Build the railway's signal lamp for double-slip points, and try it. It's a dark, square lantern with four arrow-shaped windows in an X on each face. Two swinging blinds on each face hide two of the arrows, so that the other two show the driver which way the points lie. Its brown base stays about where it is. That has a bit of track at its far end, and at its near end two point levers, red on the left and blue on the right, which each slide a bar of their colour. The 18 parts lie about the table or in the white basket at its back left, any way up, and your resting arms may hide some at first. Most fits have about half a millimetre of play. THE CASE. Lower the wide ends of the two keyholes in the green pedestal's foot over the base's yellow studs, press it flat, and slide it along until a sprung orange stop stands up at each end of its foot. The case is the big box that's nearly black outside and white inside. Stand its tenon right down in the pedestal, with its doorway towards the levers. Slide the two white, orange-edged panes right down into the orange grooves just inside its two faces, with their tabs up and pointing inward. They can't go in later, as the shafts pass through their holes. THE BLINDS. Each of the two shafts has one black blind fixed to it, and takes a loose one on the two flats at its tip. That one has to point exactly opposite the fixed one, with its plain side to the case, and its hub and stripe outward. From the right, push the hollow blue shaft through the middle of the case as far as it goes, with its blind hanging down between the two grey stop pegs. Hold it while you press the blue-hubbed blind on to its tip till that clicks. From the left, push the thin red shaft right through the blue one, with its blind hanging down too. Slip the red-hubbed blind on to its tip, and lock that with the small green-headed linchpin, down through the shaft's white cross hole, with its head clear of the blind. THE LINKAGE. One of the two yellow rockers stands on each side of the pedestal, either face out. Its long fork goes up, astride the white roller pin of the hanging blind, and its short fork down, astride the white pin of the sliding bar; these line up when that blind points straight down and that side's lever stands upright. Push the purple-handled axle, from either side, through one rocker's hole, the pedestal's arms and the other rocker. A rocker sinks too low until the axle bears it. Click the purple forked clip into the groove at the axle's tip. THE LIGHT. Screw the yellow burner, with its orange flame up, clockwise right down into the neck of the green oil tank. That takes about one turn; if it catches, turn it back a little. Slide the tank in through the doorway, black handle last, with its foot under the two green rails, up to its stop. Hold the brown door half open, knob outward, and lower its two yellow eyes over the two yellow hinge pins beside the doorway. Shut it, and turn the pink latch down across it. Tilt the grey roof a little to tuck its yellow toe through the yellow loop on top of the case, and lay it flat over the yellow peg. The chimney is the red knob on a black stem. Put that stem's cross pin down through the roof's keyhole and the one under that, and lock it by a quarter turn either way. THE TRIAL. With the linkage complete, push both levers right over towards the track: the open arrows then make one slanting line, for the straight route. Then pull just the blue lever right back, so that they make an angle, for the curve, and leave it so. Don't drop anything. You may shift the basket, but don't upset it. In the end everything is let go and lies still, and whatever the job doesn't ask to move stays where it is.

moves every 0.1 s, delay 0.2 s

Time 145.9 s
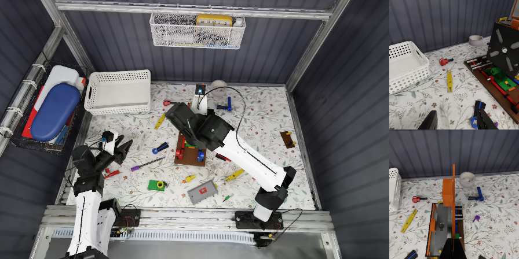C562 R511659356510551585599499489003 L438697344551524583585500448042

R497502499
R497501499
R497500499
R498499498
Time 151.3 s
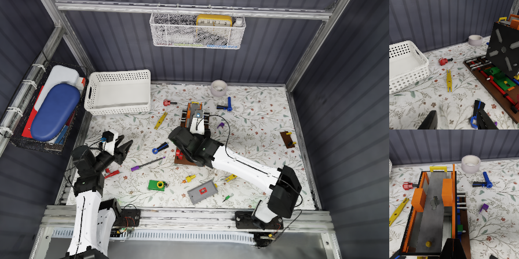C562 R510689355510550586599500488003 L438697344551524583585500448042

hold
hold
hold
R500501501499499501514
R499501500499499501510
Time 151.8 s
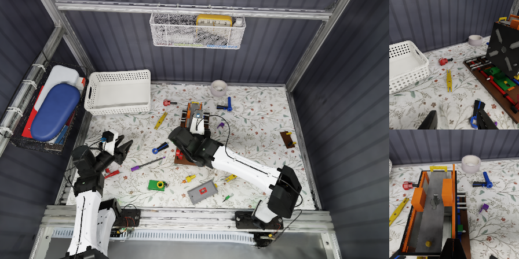C562 R510689355510550586599499489003 L438697344551524583585500448042

R499501499499499501508
R499503499
R499505499
R500504500
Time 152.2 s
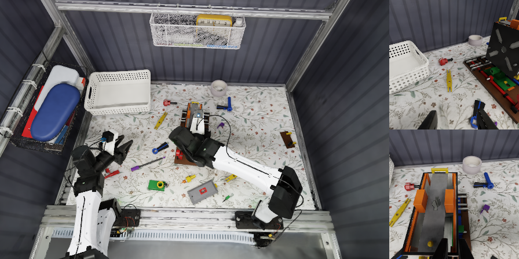C562 R510688355509550586599501489013 L438697344551524583585500448042

R500504500
R500502500
R500502500
hold
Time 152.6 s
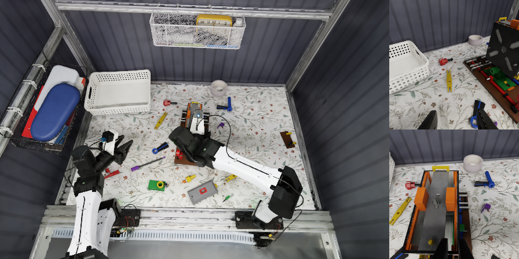C562 R510689355508550586599501490013 L438697344551524583585500448042

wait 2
R501495491
R503489481
R513492494498500499500
R522492510496501501500
R520492515497501502500
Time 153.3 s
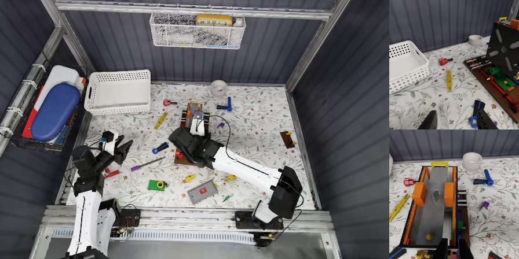C562 R511689353508553585600499491013 L438697344551524583585500448042

R521500523495500502500
R517506525493497501500
R513507525493496502500
R515509529493497502508
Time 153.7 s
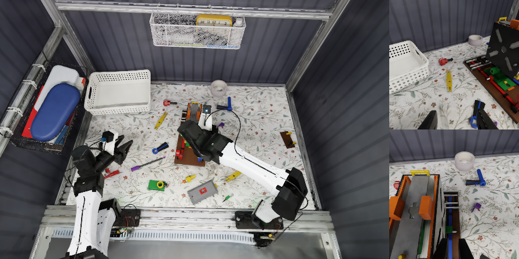C562 R520689360511557581599499487013 L438697344551524583585500448042

R513511531493496502508
R511513533492495502505
R511516536491495502508
R509516537491494503508
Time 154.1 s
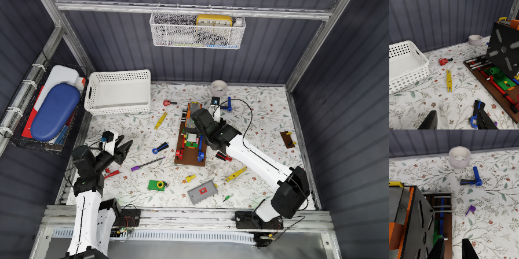C562 R528692368511563577599500486020 L438697344551524583585500448042

R507513536493494504505
R507514536493494504509
R507516537493494504508
R506516537493495504505
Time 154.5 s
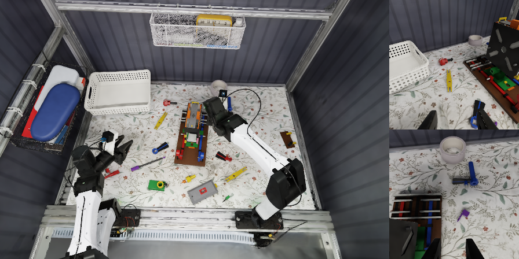C562 R536700379509572569599500488033 L438697344551524583585500448042

R508519536493495503500
R508520536493495503500
R509521533492495503500
R510524533491495503500
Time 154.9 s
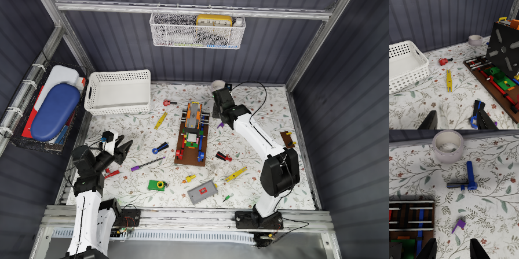C562 R541705389506577564599501488036 L438697344551524583585500448042

R510526531491495503500
R510527529491495502500
R511529529490495502500
R511529529490495502500
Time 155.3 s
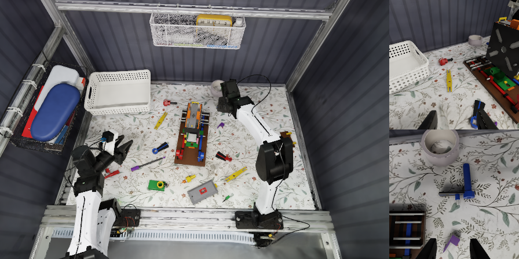C562 R548714400504582557599503489036 L438697344551524583585500448042

R512529528490496502500
R511529524490496502500
R508528520491496502500
R506525516491496502500
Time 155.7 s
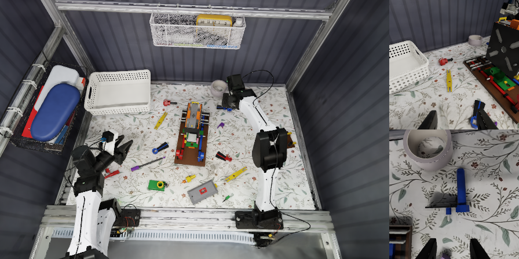C562 R554722410501586550599504490036 L438697344551524583585500448042

R504522512492497501500
R502517508494497501500
R500516505495497501500
R499516504496498501500
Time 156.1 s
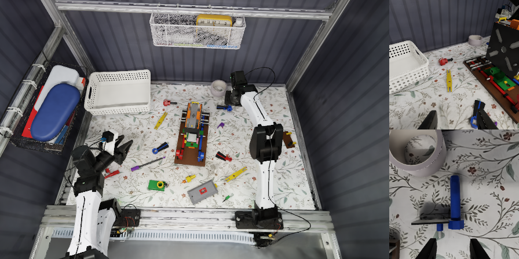C562 R556726414500589546600504491036 L438697344551524583585500448042

R499515506497498501500
R499516506
R500516506
R500515506
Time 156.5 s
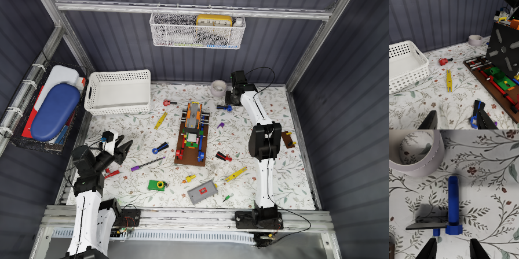C562 R557729416500590544600504492036 L438697344551524583585500448042

R499514506
R498511506
R498509505
R498507503
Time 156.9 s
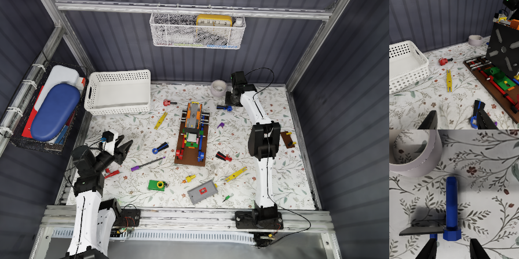C562 R557731417500590544600504492036 L438697344551524583585500448042

R498507503
R498507503
R498507503
R499506502
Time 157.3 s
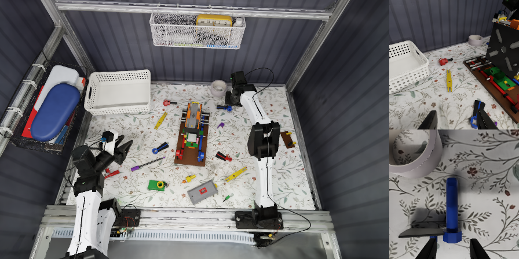C562 R557731417500590544600504492036 L438697344551524583585500448042

R500505500
R500502500
hold
hold
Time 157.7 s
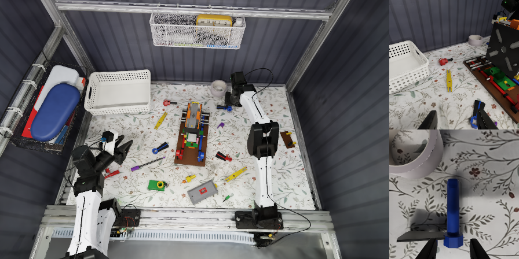C562 R557733417499590543600505493036 L438697344551524583585500448042

hold
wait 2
R499510505
R499517509
R499517509
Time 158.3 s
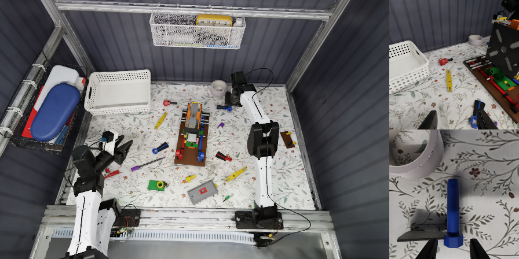C562 R557733418499590543600505493036 L438697344551524583585500448042

R499517509
R499511510
R499507511503500501500
R500503509503500501500
